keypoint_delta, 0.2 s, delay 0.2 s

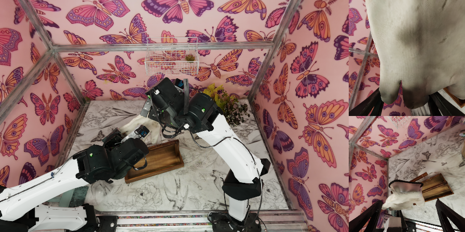R -58 467 398, -36 67 64, 85 52 -7, 95. L -204 563 363, -19 42 89, 57 78 -25, 69. Camera 885, -1 77 63, 100 1 0

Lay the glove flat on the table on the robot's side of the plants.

R488516519500497501499499503 L500500500476468510523532490
